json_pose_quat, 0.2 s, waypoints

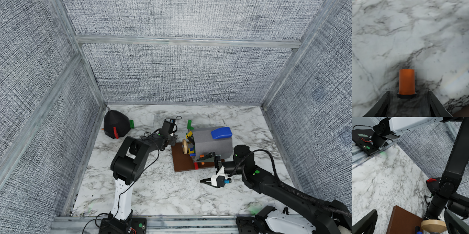R 184 -33 190, 0 97 -24, 69 17 71, 91. L 462 99 17, 58 -21 -79, -34 -94 0, 51. Camera -92 98 900, 63 -3 -78, -1 -100 3
{"right": {"position": [0.184, -0.033, 0.190], "rotation": [0.226, -0.291, -0.732, -0.573], "gripper": 0.091}, "left": {"position": [0.462, 0.099, 0.017], "rotation": [0.055, 0.931, -0.161, 0.322], "gripper": 0.051}}

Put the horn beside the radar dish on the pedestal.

{"right": {"rotation": [0.224, -0.293, -0.735, -0.569], "gripper": 0.092}, "left": {"position": [0.473, 0.096, 0.013], "rotation": [0.056, 0.927, -0.156, 0.337], "gripper": 0.050}}
